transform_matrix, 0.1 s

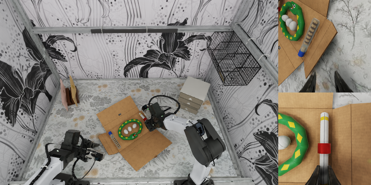R 348 -102 31, 39 29 -87, 59 -81 0, 13. L 190 195 51, 38 -52 -76, -79 24 -56, 33. Camera -117 -38 910, 63 0 -78, -1 -100 0
right matrix: 0.707 0.587 0.395 0.348 0.511 -0.810 0.288 -0.102 0.489 -0.002 -0.872 0.031; gripper: 0.013
left matrix: -0.476 -0.793 0.381 0.190 -0.820 0.242 -0.519 0.195 0.319 -0.559 -0.765 0.051; gripper: 0.033

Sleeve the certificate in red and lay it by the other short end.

right matrix: 0.697 0.580 0.422 0.354 0.496 -0.815 0.301 -0.100 0.518 -0.001 -0.855 0.027; gripper: 0.000
left matrix: -0.476 -0.792 0.382 0.191 -0.819 0.243 -0.519 0.195 0.318 -0.561 -0.764 0.051; gripper: 0.034
